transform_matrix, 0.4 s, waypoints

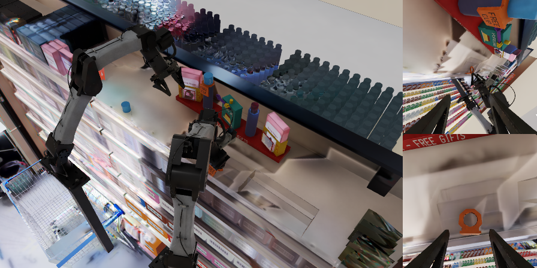R 381 -120 68, 32 -4 -95, -17 -99 -1, 70. L 458 141 216, 6 -66 -75, 50 -63 59, 66. Camera -190 -532 1023, 50 42 -75, 64 -77 0
right matrix: 0.933 -0.166 0.319 0.381 -0.161 -0.986 -0.041 -0.120 0.321 -0.013 -0.947 0.068; gripper: 0.070
left matrix: 0.861 0.504 0.063 0.458 0.416 -0.628 -0.658 0.141 -0.292 0.593 -0.750 0.216; gripper: 0.066

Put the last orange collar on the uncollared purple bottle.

right matrix: 0.937 -0.158 0.312 0.376 -0.147 -0.987 -0.057 -0.122 0.317 0.008 -0.948 0.059
left matrix: 0.861 0.504 0.063 0.457 0.416 -0.628 -0.657 0.141 -0.292 0.592 -0.751 0.215
